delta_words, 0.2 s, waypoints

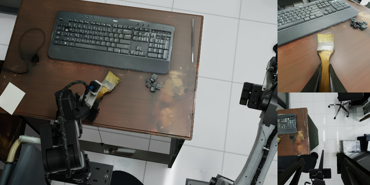R 353 1156 361, 8 89 44, 98 1 -20, 93. L -147 1452 444, 48 60 64, 80 0 -60, 20. Camera 1467, 0 95 30, 100 0 0

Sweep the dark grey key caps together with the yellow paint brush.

R right 0 L right 0 open 31
